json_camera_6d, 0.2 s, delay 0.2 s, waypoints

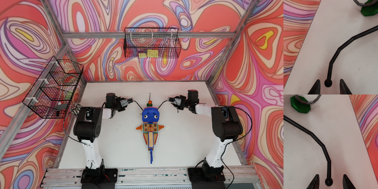R 238 49 1014, -57 -12 82, 23 -97 2, 35. L -117 52 1018, 51 -23 83, 36 93 4, 29. Camera 891, 0 -63 -78
{"right": {"position": [0.238, 0.049, 1.014], "rotation": [-0.790, -0.205, -0.578, 0.235, -0.972, 0.024], "gripper": 0.035}, "left": {"position": [-0.117, 0.052, 1.018], "rotation": [0.782, -0.279, -0.557, 0.359, 0.933, 0.036], "gripper": 0.029}}

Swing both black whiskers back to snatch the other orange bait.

{"right": {"position": [0.237, 0.049, 1.013], "rotation": [-0.792, -0.203, -0.576, 0.236, -0.972, 0.017], "gripper": 0.034}, "left": {"position": [-0.113, 0.048, 1.017], "rotation": [0.780, -0.256, -0.571, 0.337, 0.941, 0.038], "gripper": 0.030}}
